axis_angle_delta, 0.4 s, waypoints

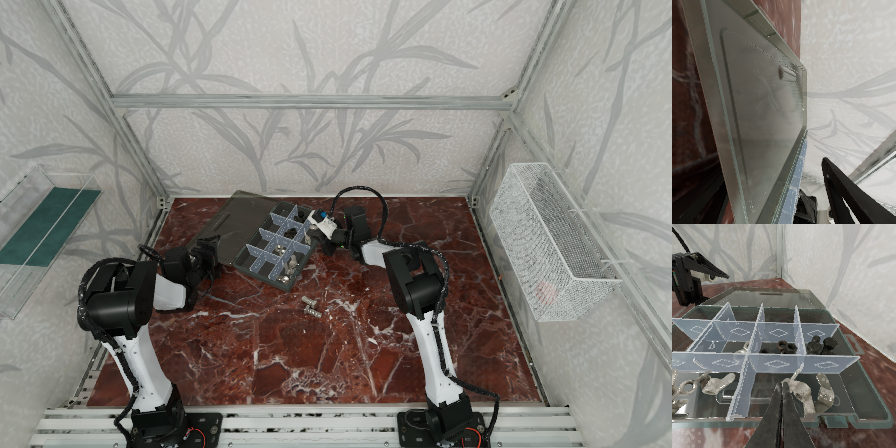R 523 14 60, 41 84 -36, 91 -42 5, 0. L 478 304 46, 91 -22 -35, 34 -9 94, 82. Camera -118 -62 888, 64 0 -77, 0 -100 0

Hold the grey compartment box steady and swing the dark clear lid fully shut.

right position: -0.7 -0.5 -2.9; rotation: -0.46 0.87 -0.20 4.2
left position: 0.1 -0.3 3.3; rotation: 0.78 -0.56 -0.27 18.9; gripper: 8.3
